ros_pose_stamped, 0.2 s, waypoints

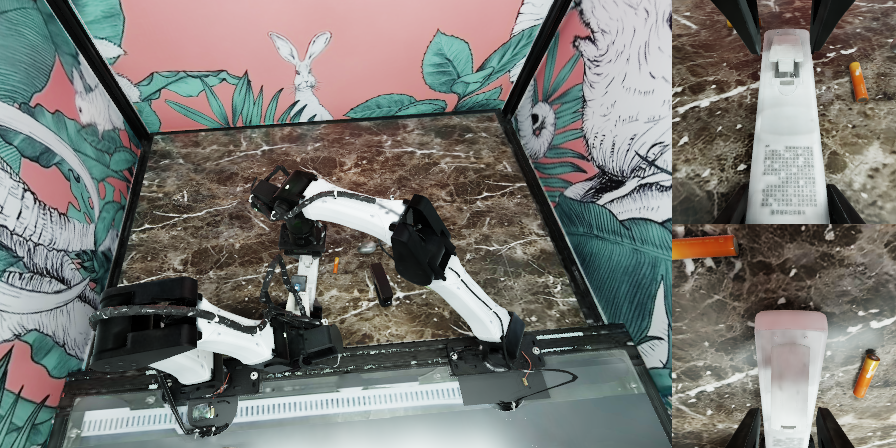R 255 90 56, -1 0 -100, -14 -99 0, 36. L 152 103 13, 79 -12 -59, -16 -99 0, 48. Camera -155 38 853, 52 -3 -85, -8 -100 -2
right_pose: {position: {x: 0.2548, y: 0.0905, z: 0.0555}, orientation: {x: 0.998, y: -0.070, z: -0.006, w: 0.001}}
right_gripper: {position: 0.0359}
left_pose: {position: {x: 0.1517, y: 0.1034, z: 0.0130}, orientation: {x: 0.890, y: -0.072, z: 0.449, w: 0.034}}
left_gripper: {position: 0.0484}

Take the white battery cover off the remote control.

right_pose: {position: {x: 0.2550, y: 0.0895, z: 0.0451}, orientation: {x: 0.998, y: -0.068, z: -0.016, w: 0.002}}
right_gripper: {position: 0.0360}
left_pose: {position: {x: 0.1518, y: 0.1034, z: 0.0130}, orientation: {x: 0.890, y: -0.072, z: 0.449, w: 0.034}}
left_gripper: {position: 0.0047}
